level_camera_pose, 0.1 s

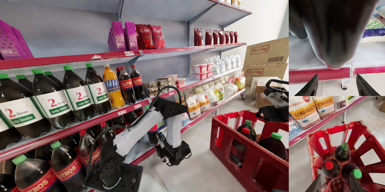R 550 317 351, 24 62 75, 96 -2 -28, 44. L 17 545 464, -36 38 85, 92 -2 40, 60. Camera 590, -5 30 95, 98 18 0
R638579338524562575596498472044 L504636366464538585592498540060

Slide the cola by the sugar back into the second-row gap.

R651589332526562574594500466045 L503637367462536585591501541060
